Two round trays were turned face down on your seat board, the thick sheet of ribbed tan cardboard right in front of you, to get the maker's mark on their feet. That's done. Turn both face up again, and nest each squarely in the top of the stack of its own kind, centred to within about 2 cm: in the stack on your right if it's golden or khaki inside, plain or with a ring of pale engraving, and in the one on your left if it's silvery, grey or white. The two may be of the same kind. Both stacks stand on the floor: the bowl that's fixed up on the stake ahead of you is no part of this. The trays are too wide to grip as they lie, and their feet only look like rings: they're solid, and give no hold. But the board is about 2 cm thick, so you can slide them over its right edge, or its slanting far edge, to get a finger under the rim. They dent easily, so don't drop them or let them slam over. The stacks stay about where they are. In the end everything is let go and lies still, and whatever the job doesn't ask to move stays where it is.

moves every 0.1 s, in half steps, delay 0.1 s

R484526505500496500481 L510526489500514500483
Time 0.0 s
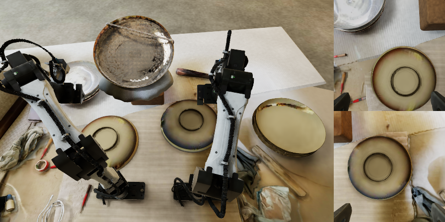C557 R542639355501588547600500498094 L409639358500588548600501499094

R470552512500490500481 L520552480503526501483
R468550513502490499490 L525552477503530501491
R466540517509490499481 L531538473511536502482
R467534523516492499481 L532528475518540505483
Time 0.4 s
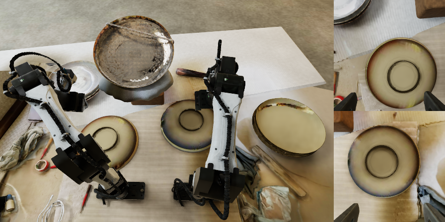C557 R537651356496591541600502504067 L412650355507590543599498489070

R470528519516494499489 L533526477515538505491
R466536521516492499480 L538532474514540503482
R465538527518492498480 L539536473513544501482
R469534522516494499490 L536532470512538500491
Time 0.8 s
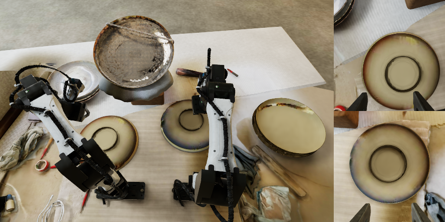C557 R531661357493591541599503511038 L416658349514589543596498472044

R467534523516494499481 L539534468512540500482
R465538527519494500481 L542538466513542499483
R467532523517494501489 L543534468513540499491
R466536524517492501485 L542536466513540499483
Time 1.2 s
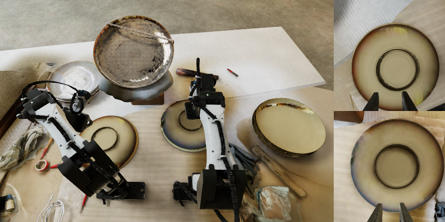C557 R525672357490591541598503517020 L420667344523589539589497455027

R465536527519492500486 L544540465513542499483
R466536524517492501495 L542538466512538497491
R460538523517492501496 L544536465512538497491
R456538528520492502500 L542534466512538497491
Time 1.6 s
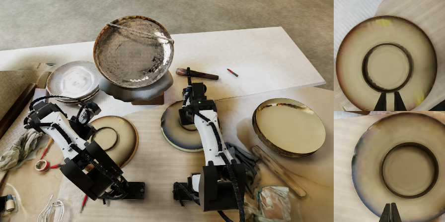C557 R520681358488590542597503523000 L424675338529589536580498440001

R451544527517492501500 L546538464511538495500
R453550527517492501500 L548544460511540495500
R456556531517494501500 L552548455513542494500
R466550529515496502500 L546538461511538495500
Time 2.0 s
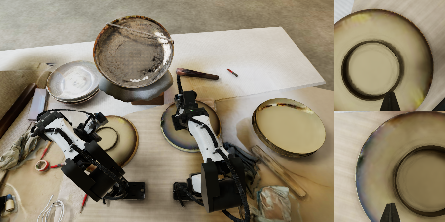C557 R512691358484589543595502531000 L430685332537588531568497427000

R479540527513500501500 L541536467511534495500
R489526528514504503500 L535534473511528495500
R493522526513504501500 L533536474508524495500
R496522519510502501500 L530530476508520495500
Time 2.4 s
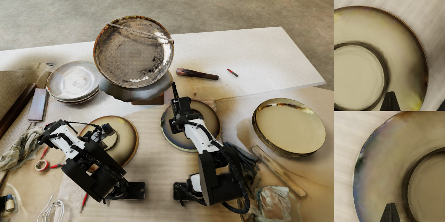C557 R510699360484588545595501532000 L434692327542587527556498417000

R496512517508502502500 L522524486507514496500
R496500517508502502500 L517520489504508495500
R497496514507502500500 L516516492503504493500
R498496511 L516516492502502492500
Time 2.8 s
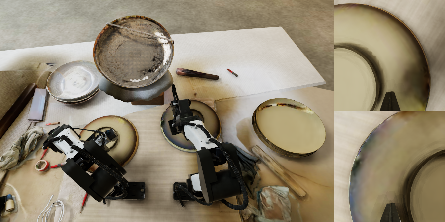C557 R510701361483587547595501532000 L434696327541587527551502414000

R498498508 L518516491499500491500
R498498508 L518518491498500489500
R497498507 L518516491498498489500
R497498507 L518512491498498489500
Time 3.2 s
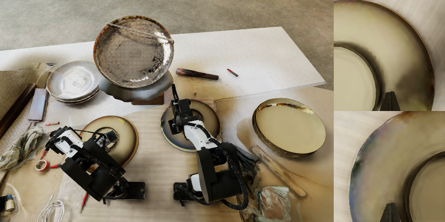C557 R510701361483587547595501532000 L434699327541587527551503414000

R497498507 L520506490498500489500
R497498507 L520500490498500489500
R497498507 L521498489497500488500
R499500506 L521498489497498488500
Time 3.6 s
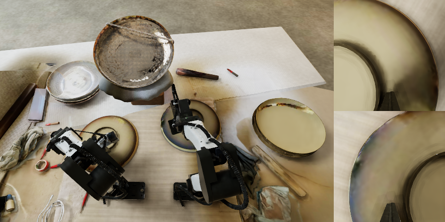C557 R509700361484586548595501532000 L434700327540587528551504414000

R500500504 L523498488497500488500
L523498488497500488500
L523498488497498488500
L523498488497498488500
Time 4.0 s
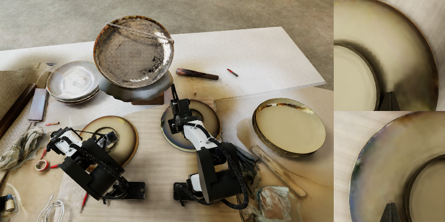C557 R509700362484586549595500531000 L434700327540587528551504414000

L523498488497498488500
L523498488497500488500
L523498488497498488500
L521496489497500488500
L520494490497500488500
L520494490497500488500
